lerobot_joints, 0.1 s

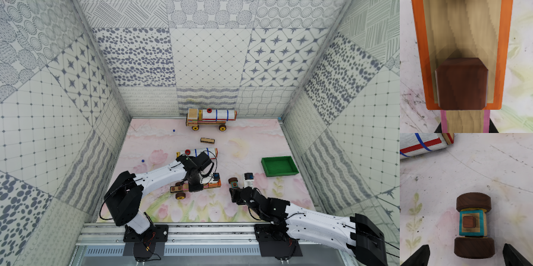R joints 59 47 15 -16 26 48, 181 -142 67, 68 30 -67, 13 -95 -29, 75. L joints -49 91 64 -53 4 34, 194 61 86, 3 -19 -98, -99 -11 0, 31. Camera -112 59 894, 63 -1 -78, -1 -100 0
{"right_j1.pos": 58.6, "right_j2.pos": 47.2, "right_j3.pos": 15.1, "right_j4.pos": -15.9, "right_j5.pos": 26.1, "right_j6.pos": 48.3, "right_grip.pos": 86, "left_j1.pos": -49.0, "left_j2.pos": 90.9, "left_j3.pos": 63.5, "left_j4.pos": -52.9, "left_j5.pos": 3.6, "left_j6.pos": 33.6, "left_grip.pos": 36}

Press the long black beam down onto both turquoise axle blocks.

{"right_j1.pos": 61.3, "right_j2.pos": 41.0, "right_j3.pos": 18.5, "right_j4.pos": -28.7, "right_j5.pos": 28.2, "right_j6.pos": 46.9, "right_grip.pos": 87, "left_j1.pos": -49.0, "left_j2.pos": 90.9, "left_j3.pos": 63.5, "left_j4.pos": -52.9, "left_j5.pos": 3.6, "left_j6.pos": 33.6, "left_grip.pos": 0}
